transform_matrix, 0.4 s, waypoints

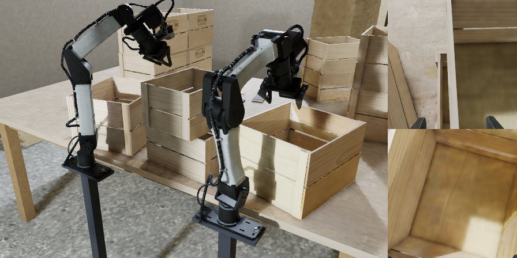R 277 -353 314, 50 0 -87, 1 -100 0, 94. L 264 119 388, 64 -14 -76, -15 -99 5, 49. Camera -781 -699 687, 77 50 -40, 55 -84 0
right matrix: 0.865 0.011 0.501 0.277 0.011 -1.000 0.004 -0.353 0.501 0.002 -0.866 0.314; gripper: 0.094
left matrix: 0.756 -0.150 0.637 0.264 -0.081 -0.987 -0.136 0.119 0.649 0.051 -0.759 0.388; gripper: 0.049

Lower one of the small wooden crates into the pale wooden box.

left matrix: 0.782 -0.106 0.614 0.272 -0.092 -0.994 -0.055 0.116 0.616 -0.013 -0.787 0.367; gripper: 0.048
